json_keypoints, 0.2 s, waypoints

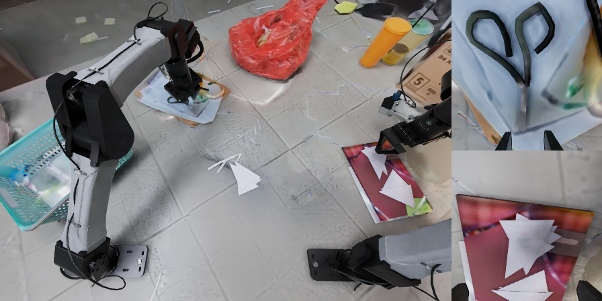R 302 -470 90, -1 -1 -100, 32 -95 0, 92. L 483 137 61, 12 -3 -99, 70 -70 11, 29. Camera 58 7 558, 43 0 -90, 2 -100 0
{"right": {"points": [304.0, -469.0, 209.7, 284.7, -417.2, 89.5, 320.2, -523.0, 90.0]}, "left": {"points": [468.9, 141.0, 179.9, 500.7, 120.0, 63.6, 466.2, 154.4, 58.2]}}

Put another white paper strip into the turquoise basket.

{"right": {"points": [304.1, -469.0, 209.9, 284.8, -417.0, 89.6, 320.5, -523.4, 90.3]}, "left": {"points": [463.4, 146.5, 201.6, 496.5, 123.0, 86.0, 461.7, 157.8, 79.6]}}
